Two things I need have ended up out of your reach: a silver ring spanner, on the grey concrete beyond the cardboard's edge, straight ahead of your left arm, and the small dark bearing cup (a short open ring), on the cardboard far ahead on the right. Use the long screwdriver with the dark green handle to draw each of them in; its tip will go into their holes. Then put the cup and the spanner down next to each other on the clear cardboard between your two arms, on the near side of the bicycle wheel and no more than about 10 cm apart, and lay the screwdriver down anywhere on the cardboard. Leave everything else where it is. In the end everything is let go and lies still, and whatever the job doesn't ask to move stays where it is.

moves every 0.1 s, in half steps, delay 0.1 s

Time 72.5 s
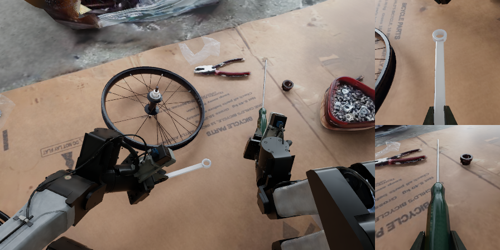C560 R559661338514538591598506483029 L494650299572564526535499406012

R509570483485500491490 L502570483503506498490
R509550485489500493490 L502546486503506498490
R507534489491502495490 L501536489503504498490
R505526491491502495490 L504528492506504495490
R505522494492502496490 L503532490505504496490
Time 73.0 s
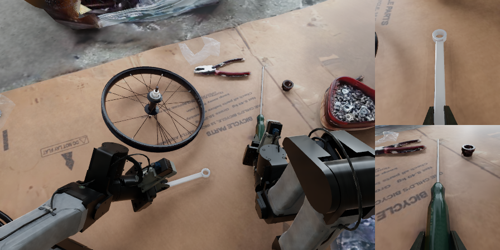C560 R560667336514540591599503484029 L494662299572564525534499406012

R505522494492502496490 L501520489
R505522494492502496490 L503514490503504498490
R507522492492504496490 L504510492506504495490
R507522492492504496490 L504512492505504496490
R507522492492504496490 L501512489503504498490
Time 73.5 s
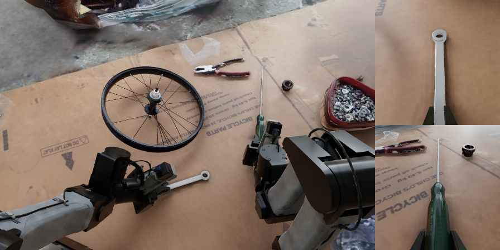C560 R560667336514540591599503484029 L494667299573564525533498406012

R507522492492504496490 L499510488
R507522492492504496490 L497514487
R508518494492504496490 L496518488
R508510497495504496490 L495520486
R504506499 L492516486
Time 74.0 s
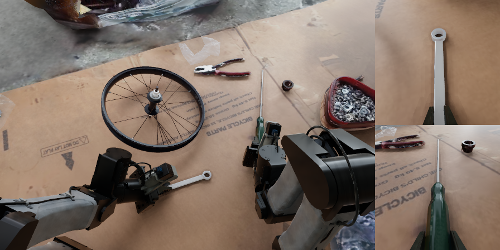C560 R560669335514542590599502483029 L495668299575562524532499405012

R504506499 L491514485
R506506498 L491514485
R506506498 L491514485
R506506498 L491514485
R507506499 L491514485
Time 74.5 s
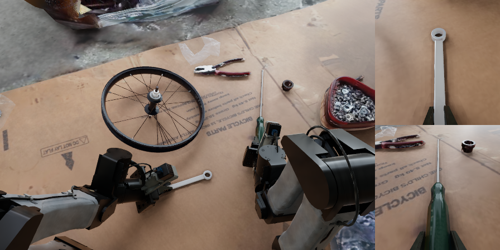C560 R560669335514542590599502483029 L496669299575561524532499405012

R509506498 L491514485
R507506499 L490512487
R506506498 L490512487
R506506498 L490512487
R506506498 L490512487
R506506498 L490512487
R506506498 L490512487
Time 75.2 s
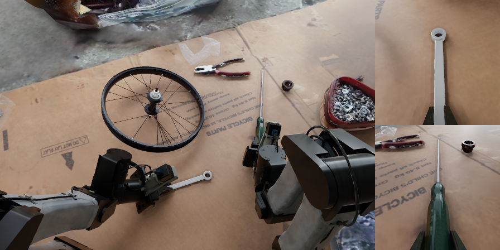C560 R560669335514542590599502483029 L495669299575561525531500405012

R509506498 L493510491
R509506498 L495508494
R506506498 L496506495
R506506498 L496506495
R506506498 L496506495
R506506498 L496506498
R507506499 L496506498
R509506498 L496506498
R507506499 L496506498
R506506498 L496506498
R506506498 L496506498
R506506498 L496506498
R506506498499504498520 L496504498498498501535
R507506499499504498520 L496504498498498501535
R506506498496504498517 L500502500500500500523
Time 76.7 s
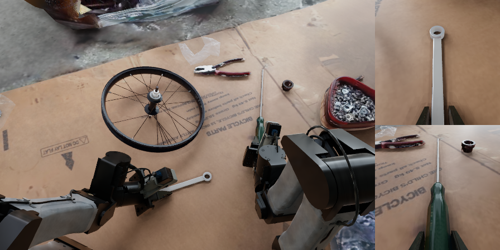C560 R561669335515542590599501483047 L495669295577561522529498404045

R504506499 L494504515502494503500
L494504515501494504500
R502496503 L494502515502494503500
R499482506 L495494516504494505500
R501468507 L494486515504494505500
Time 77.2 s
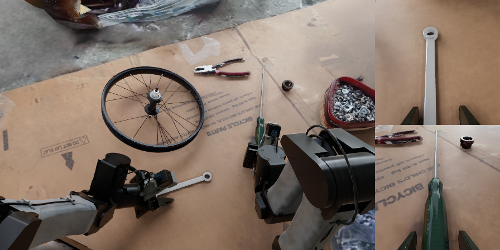C560 R561671334516546587598500482047 L495669295576561522529499404045

R501438517507500499500 L494474515502494503500
R502420526511500501500 L498460520504494502500
R508408542507500502500 L501438524507496499500
R517402555501500504500 L505416529511498494500
R529398573496500508505 L508392539518498491500
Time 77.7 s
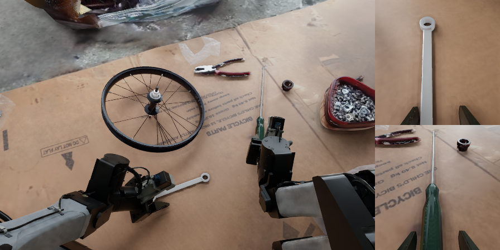C560 R563662336518552584598498481047 L491668291570569518532492406045

R538398587492498509505 L511370547523500487500
R540414588487496510508 L507366558528500484500
R538426585487494510506 L501374557529500485500
R535444581483492511500 L497382548526502485500
R521466560486492508500 L506396544526504485500
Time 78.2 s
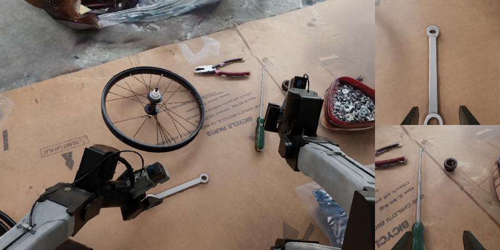C560 R575648351518566573597500477057 L487656292566572519537491407045

R522466561488492507505 L500394546528504484500
R530468565482494509505 L488392543525502486500
R541464575481496508500 L480386546526500485500
R541464582483496508500 L472380549530500487500
R537472583483496508500 L461380548530500489500
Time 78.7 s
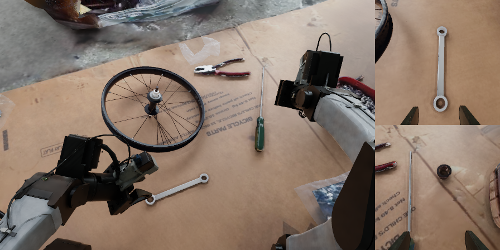C560 R582643361514578561597500477061 L480649294564574521543488410045

R528482569488496507500 L467388549531502488500
R525492564489496506500 L464390551534504491500
R521500560489496506500 L460394546531502494500
R519504556492498506500 L462398549534502494500
R514510547494498505500 L467404549534504494500
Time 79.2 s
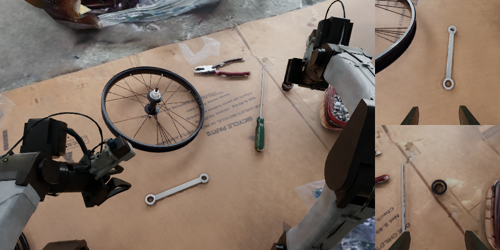C560 R587643373512585552597501477062 L469638298561576524549489413045

R509508541495498504500 L472414545531504494500
R508506537 L476418544532504495500
R506506531498498504500 L479422542534502494500
R504504522 L489430539532502495500
R503504520 L491434537531502494500
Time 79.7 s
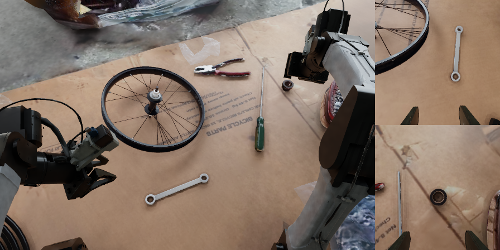C560 R589645378511587549597501477062 L463633299559576526550490414045

R505504519498498504500 L491434535528502494500
R505504519 L488434537528502494500
R505506519 L489434539529502495500
R505506519498498504500 L488434537529500495500
R504506518 L490436536529500495500
